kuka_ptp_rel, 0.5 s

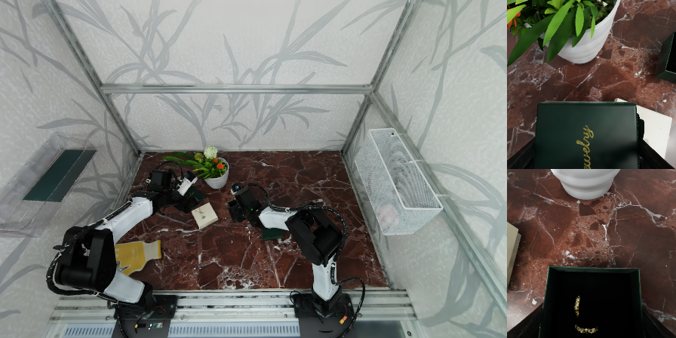R joints 41 110 60 3 6 7, 373 -6 39, 57 35 -74, 52 -85 -1, 79. L joints -8 89 56 -19 15 25, 385 202 110, 53 -35 -77, -61 -79 -5, 85. Camera -115 -59 905, 63 -1 -77, -1 -100 0

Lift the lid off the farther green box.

R: PTP_REL {A1 -0.04, A2 1.33, A3 -0.69, A4 1.90, A5 -0.04, A6 -0.03}
R: GRIP(76.4)
L: GRIP(82.1)
